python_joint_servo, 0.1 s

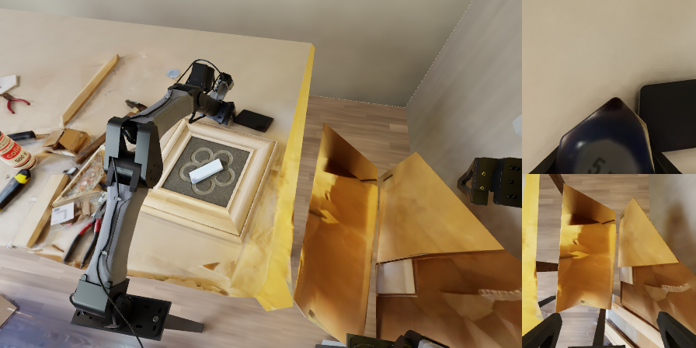R joints -14 75 100 -85 -5 -12, 269 -361 327, 49 -3 -87, -2 -100 2, 92. L joints -6 152 132 -33 11 11, 640 213 25, 56 -24 -79, -36 -93 2, 65. Camera -2 -16 715, 52 8 -85, 16 -99 0
right.servo_j([-0.247, 1.313, 1.741, -1.481, -0.079, -0.208])
right.gripper.move(0.092)
left.servo_j([-0.104, 2.653, 2.301, -0.573, 0.184, 0.189])
left.gripper.move(0.065)

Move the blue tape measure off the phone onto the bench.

left.servo_j([-0.039, 2.587, 2.265, -0.526, 0.136, 0.135])
left.gripper.move(0.048)
